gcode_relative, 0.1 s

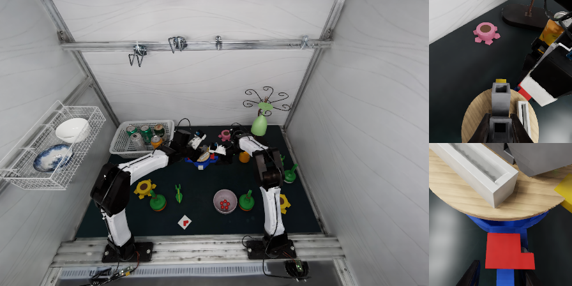R 434 -83 63, 1 70 -71, 100 -3 -1, 41. L 435 4 152, 55 -54 -64, -70 -71 0, 20. Camera -135 -60 882, 65 -1 -76, -2 -100 0

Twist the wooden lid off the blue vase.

T1 G91 G1 X0.2 Y-0.8 Z1.4 A0.0 B0.0 C0.0 S41.5
T2 G91 G1 X0.0 Y0.0 Z0.0 A0.0 B0.0 C0.0 S0.0
